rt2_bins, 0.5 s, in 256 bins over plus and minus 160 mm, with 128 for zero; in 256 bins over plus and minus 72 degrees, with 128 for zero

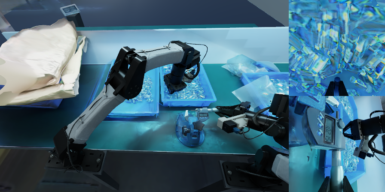R 208 -218 88, 59 71 -39, 49 6 87, 18. L 360 -48 16, 8 7 -99, -84 -53 -11, 9. Camera -121 28 542, 64 9 -76, 9 -99 -4

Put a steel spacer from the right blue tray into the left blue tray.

0 128 128 128 128 128 128 215 127 122 191 117 119 133 255
